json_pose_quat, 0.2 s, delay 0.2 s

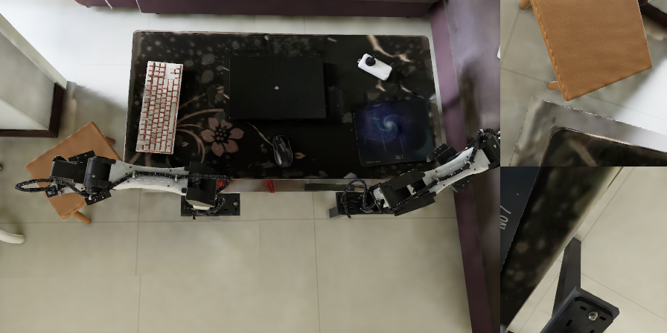R 80 -465 186, 0 -4 -100, -82 -57 2, 93. L 56 625 230, 17 44 -88, 89 32 33, 94. Camera -147 198 1299, 22 -5 -98, -1 -100 4
{"right": {"position": [0.080, -0.465, 0.186], "rotation": [0.019, 0.887, -0.461, 0.011], "gripper": 0.093}, "left": {"position": [0.056, 0.625, 0.230], "rotation": [0.054, -0.533, -0.810, -0.239], "gripper": 0.094}}

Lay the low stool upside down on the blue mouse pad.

{"right": {"position": [0.029, -0.492, 0.223], "rotation": [0.095, 0.863, -0.495, 0.041], "gripper": 0.094}, "left": {"position": [0.017, 0.637, 0.219], "rotation": [0.052, -0.446, -0.861, -0.241]}}
